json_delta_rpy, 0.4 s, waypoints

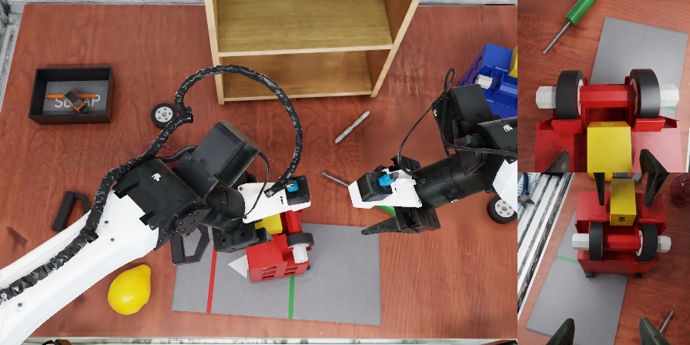R 231 -137 181, -12 70 -70, 98 18 1, 50. L 227 15 156, 9 -51 -86, -99 -16 -1, 54. Camera 22 22 855, 37 0 -93, 0 -100 0

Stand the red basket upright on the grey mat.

{"right": {"position": {"x": 0.1, "y": 0.0, "z": 0.0}, "rotation": {"roll": 0.0, "pitch": -0.1, "yaw": 0.1}, "grip": 0.54}, "left": {"position": {"x": -3.1, "y": -0.3, "z": -10.3}, "rotation": {"roll": 0.7, "pitch": 0.3, "yaw": -0.2}, "grip": 0.56}}
